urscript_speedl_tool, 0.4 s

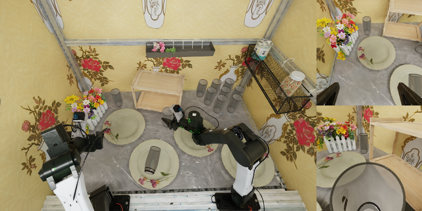R 42 739 538, -79 16 59, 60 -1 80, 64. L -282 567 323, 1 61 79, 100 0 -1, 90. Camera 887, -1 77 64, 100 1 0

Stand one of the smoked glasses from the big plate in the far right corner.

speedl(in_tool([0.009, 0.117, -0.061, -0.44, 0.03, 0.11]), a=5) # right
rq_move(189) # right
speedl(in_tool([0.000, 0.000, 0.000, 0.00, 0.00, 0.00]), a=5) # left
rq_move(0) # left
